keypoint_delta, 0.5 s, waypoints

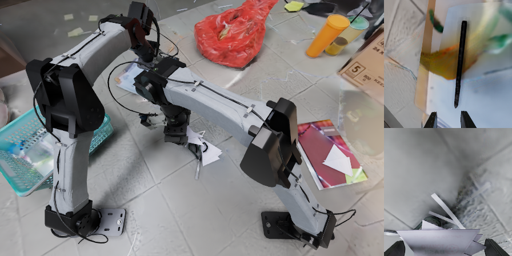R -33 490 215, 11 99 -6, 8 6 100, 79. L -148 478 522, 12 88 45, -23 47 -85, 25. Camera 558, 0 90 43, 100 0 0

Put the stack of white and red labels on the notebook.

R501486501494504509493499501 L500500500499502496501498504
